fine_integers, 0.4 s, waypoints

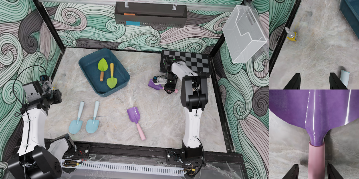R 407 -246 20, -7 -11 -99, 96 -28 -4, 45. L 258 411 154, 64 16 -75, 24 -97 0, 45. Camera -110 -36 893, 50 2 -87, 6 -100 1
40724,-24554,1967,24717,18491,-1938,4549,25838,41057,15446,-28371,-3519,-10790,4546

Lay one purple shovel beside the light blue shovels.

41230,-24512,1035,24729,18350,-1541,68,25839,41058,15448,-28371,-3519,-10791,4646
